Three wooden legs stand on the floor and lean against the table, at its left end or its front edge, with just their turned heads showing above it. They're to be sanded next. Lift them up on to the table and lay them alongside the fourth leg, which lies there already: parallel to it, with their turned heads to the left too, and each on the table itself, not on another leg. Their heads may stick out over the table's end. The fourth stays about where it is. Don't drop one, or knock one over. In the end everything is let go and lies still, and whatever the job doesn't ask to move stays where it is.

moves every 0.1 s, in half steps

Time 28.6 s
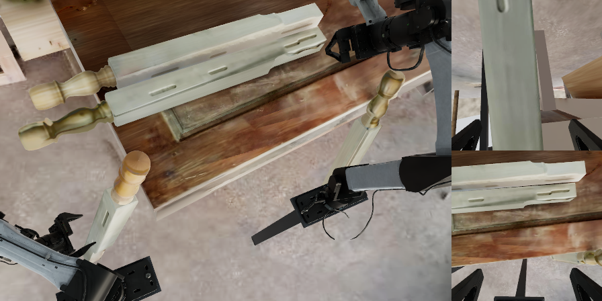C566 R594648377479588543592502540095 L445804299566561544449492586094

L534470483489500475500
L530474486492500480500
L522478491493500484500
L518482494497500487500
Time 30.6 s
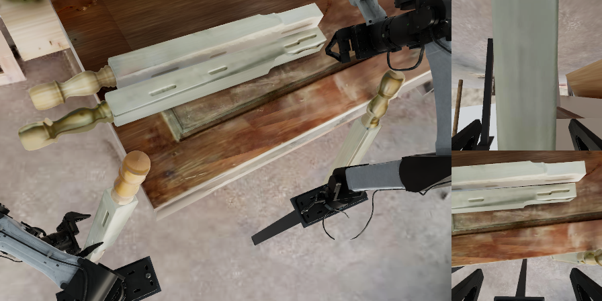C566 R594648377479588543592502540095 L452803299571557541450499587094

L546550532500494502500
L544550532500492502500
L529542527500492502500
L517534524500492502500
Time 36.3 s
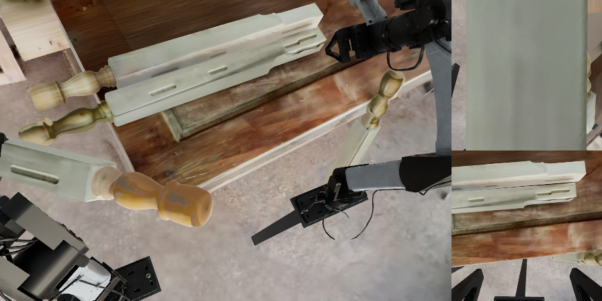C566 R594648377479588543592502540095 L419691319514589544510455589058

L517256639567528561490
L520248643571530562490
L524238646576532563490
L527228651582532565490
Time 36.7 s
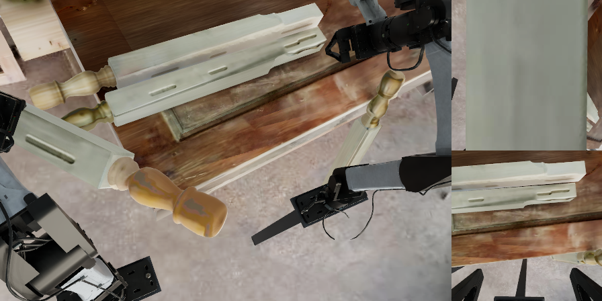C566 R594648377479588543592502540095 L427678334511587547529451582058

L530230656586536566490
L532232658588536566490
L534240659589538564490
L534244659591540564490
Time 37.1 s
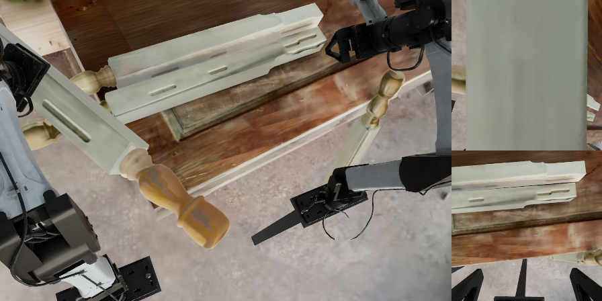C566 R594648377479588543592502540095 L437664351509583555551449569058

L539248654592544565490
L545242651596544566490
L548240639599544564490
L548236629601542563490
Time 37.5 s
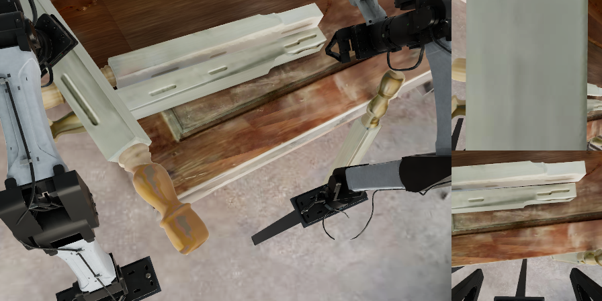C566 R594648377479588543592502540095 L447661366511581557571453553058

L541236613600536556490
L532238599599532552490
L519242584597524545490
L511244572596518539490
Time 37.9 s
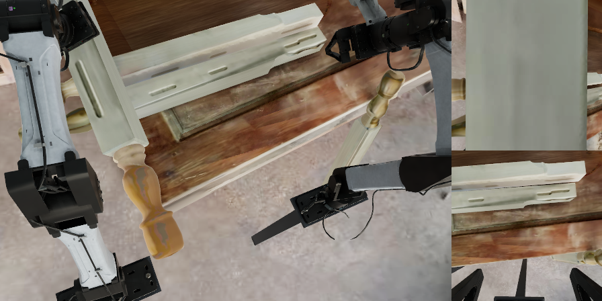C566 R594648377479588543592502540095 L455659374514580559583458538058

L501248562595512533490
L493250554594506528490
L489248553595504526490
L491248553595504524490
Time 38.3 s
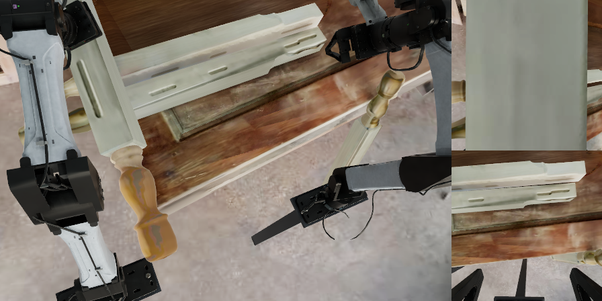C566 R594648377479588543592502540095 L455659375513581558585461536058

L490246555595506524490
L492246556597506525490
L492250556595506524490
L492264556593506524490
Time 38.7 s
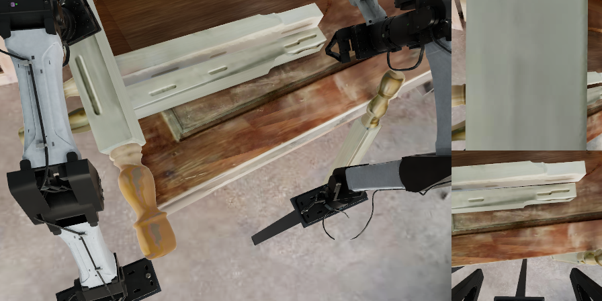C566 R594648377479588543592502540095 L455656375512579560585460535058

L493278550588506521490
L494296546582504520490
L494318546574504518490
L490350547566502516490
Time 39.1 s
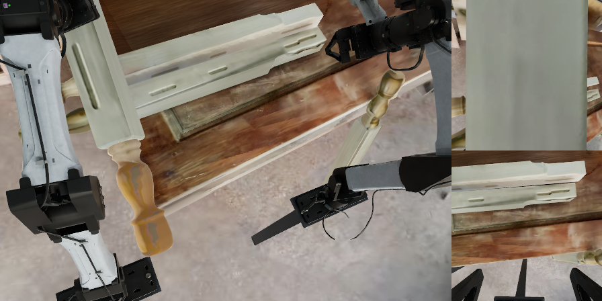C566 R594648377479588543592502540095 L457640375511568572587458526058

L484386554554500514490
L481424559544498514490
L479454561534498511490
L477470559527496508490
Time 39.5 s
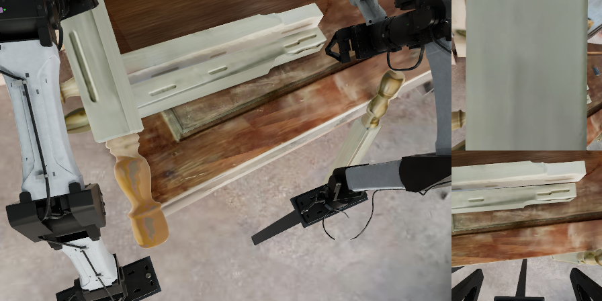C566 R594648377479588543592502540095 L457631375511560579588458520058

L478476553525496507490
L479478551523496507490
L479478549523496507490
L480478545521496507490
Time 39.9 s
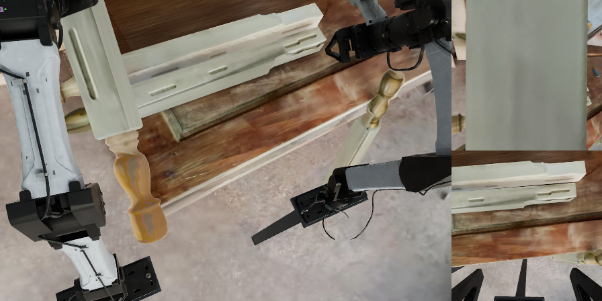C566 R594648377479588543592502540095 L457631377511558581589458519058

L483478541521496507490
L484472535521496507490
L487462532521498507490
L490450528525498507490
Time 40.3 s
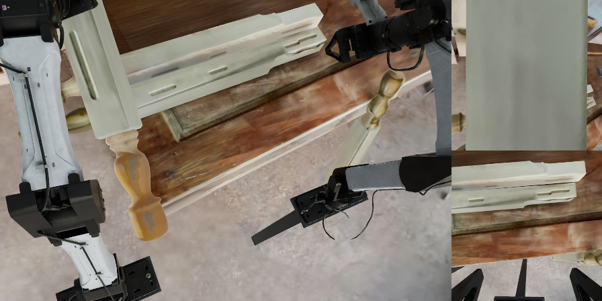C566 R594648377479588543592502540095 L455636379510561579588458522058

L493440525527500508490
L493434523529500508490
L495432522529502508490
L500500500500500500490
hold
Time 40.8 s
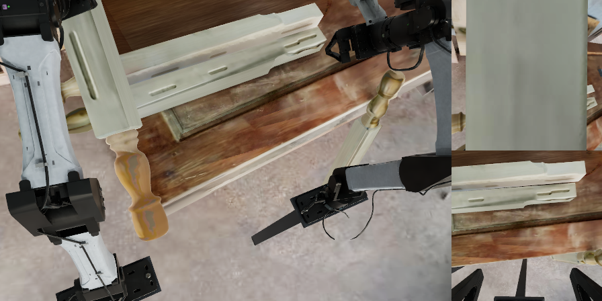C566 R594648377479588543592502540095 L455637379509562578588458523058

hold
L499494504
L498486510508500502490
L495480515512500503490
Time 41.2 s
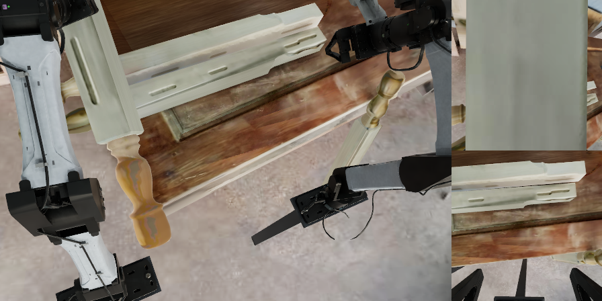C566 R594648377479588543592502540095 L456639377510566575587458525058

L496478518514500503490
L494478517513500505490
L493484531516504503490
L490488545516506501490
L485500570521514498490
L481510596526522495490
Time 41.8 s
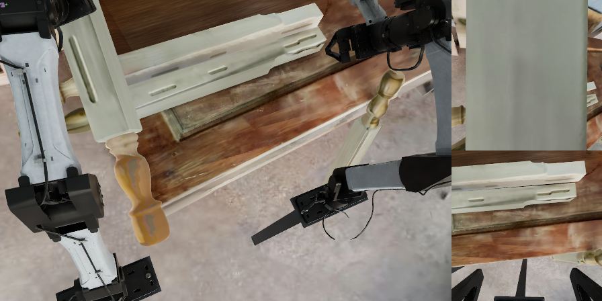C566 R594648377479588543592502540095 L454641379512565575587457524058

L484518613532534495490
L489518616540544494490
L511504592546554496490
L531484566552564497490
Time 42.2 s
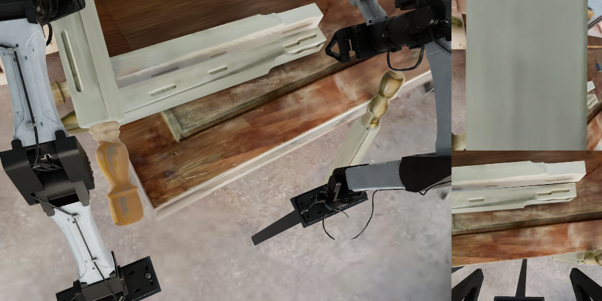C566 R594648377479588543592502540095 L448654392523562575586451514058

L564454528553572499490
L594438500553580501490
L631434473546584506490
L654438447535586510490
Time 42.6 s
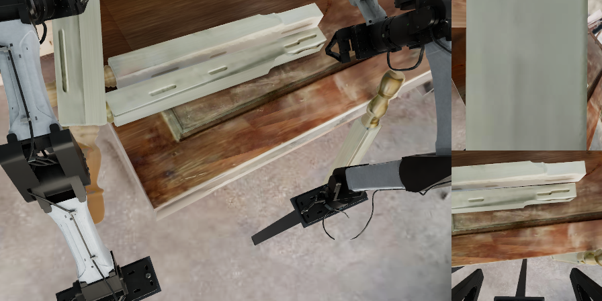C566 R594648377479588543592502540095 L453653394539553575588454487058

L676452431523580517490
L694458417512576521490
L693472412503570525490
L680486414498562530490
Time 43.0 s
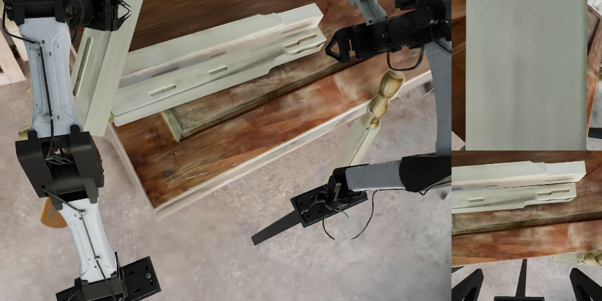C566 R594648377479588543592502540095 L476656389552560561585467460058

L655512427493552533490
L630534438488544536490
L621548442486536536490
L616558445482532535490
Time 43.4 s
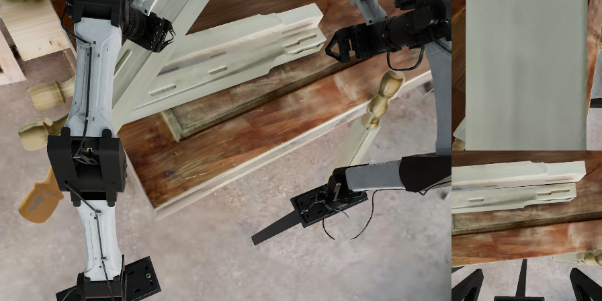C566 R594648377479588543592502540095 L496662383550572548581480444058

L626560439481530533490
L637564431479528530490
L647576427477532530490
L647588427477536530490
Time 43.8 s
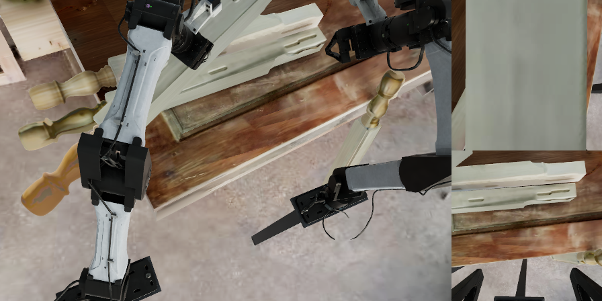C566 R594648377479588543592502540095 L519668376542582540574495433058

L624620447477538530490
L597652468477538532490
L562672487479536530490
L534672503484532529490
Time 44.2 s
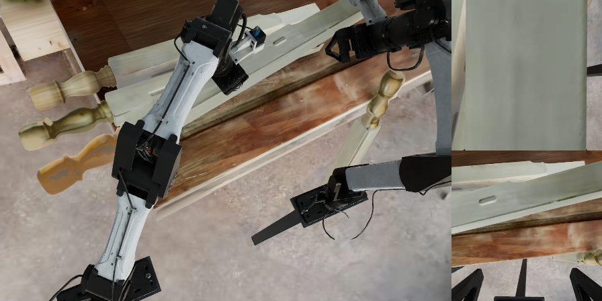C566 R594648377479588543592502540095 L539687371539589525558498419058

L511648504489526524490
L504626499492522517490
L503602484494516511490
L505594475492512507490
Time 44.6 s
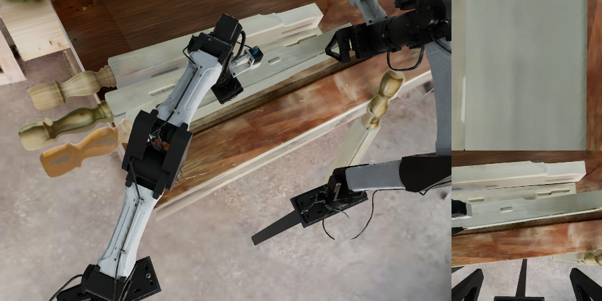C566 R594648377479588543592502540095 L539705376534591524553503415058

L503590468489510504490
L500582463487508505490
L500570463487506505490
L500562463487506505490
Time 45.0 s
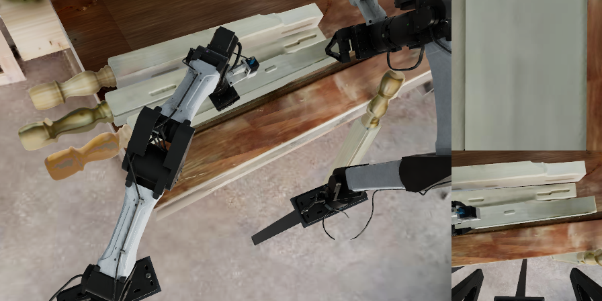C566 R594648377479588543592502540095 L539714376534591525552504415058

L500558463487506505490
L498560461485506505490
L497560458482506506490
L495562456480506506490
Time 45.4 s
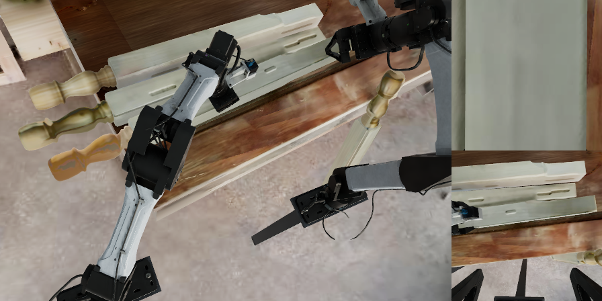C566 R594648377479588543592502540095 L540716377535590527552505415058

L496566454480506508490
L496570454480506506490
L496568454480506506490
L496564454480506508490
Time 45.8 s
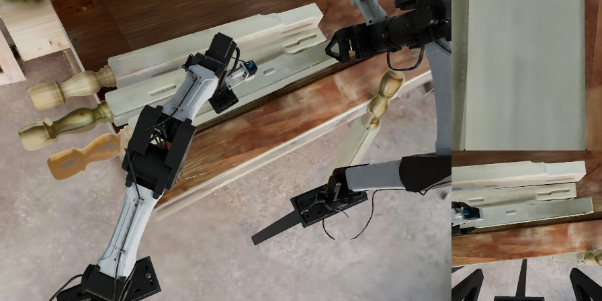C566 R594648377479588543592502540095 L539718377534590527552506415058

L498558453478508506490
L498554453478506506490
L497554454478506506490
L500554453478508506490
L496554454480506506490
